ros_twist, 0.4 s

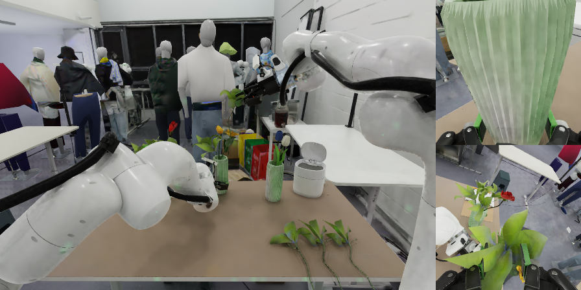R 641 -100 462, 28 86 -43, 90 -8 43, 46. L 743 -30 47, 75 -57 -35, -61 -80 0, 73. Camera -304 -32 606, 94 1 -33, 1 -100 -1

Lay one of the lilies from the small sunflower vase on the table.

right_twist: {linear: {x: -0.132, y: -0.044, z: -0.009}, angular: {x: -0.49, y: 0.50, z: -0.20}}
right_gripper: {position: 0.006}
left_twist: {linear: {x: 0.000, y: 0.000, z: 0.000}, angular: {x: 0.00, y: 0.00, z: 0.00}}
left_gripper: {position: 0.033}
